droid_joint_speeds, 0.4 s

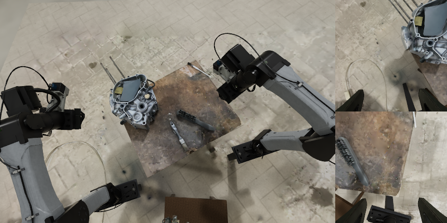R joints 22 77 78 -79 3 0, 240 -254 206, 21 4 -98, 37 -93 5, 75. L joints 4 81 96 -80 6 23, 305 343 285, 43 -7 -90, -33 -94 -8, 80. Camera 1 31 865, 34 -4 -94, -30 -95 -7

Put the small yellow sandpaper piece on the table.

[0.33, 0.19, -0.08, 0.10, -0.02, 0.09, 0.27, -0.10, 0.08, -0.01, 0.07, -0.02, 0.20, 0.22]
